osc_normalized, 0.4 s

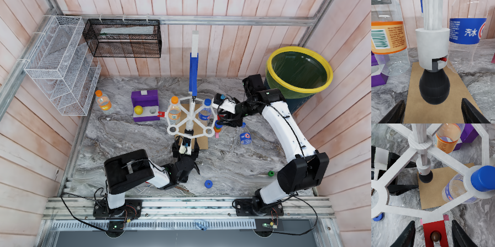R 310 -131 238, 14 65 -75, 98 -20 0, 42. L 277 4 108, 98 -15 -12, -16 -99 -5, 67. Camera -130 20 947, 50 -1 -86, -1 -100 1

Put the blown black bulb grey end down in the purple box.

[0.000, 0.000, -0.002, -0.001, 0.002, 0.000, 0.07, 0.090, -0.027, -0.003, 0.000, 0.000, 0.000, -0.45]
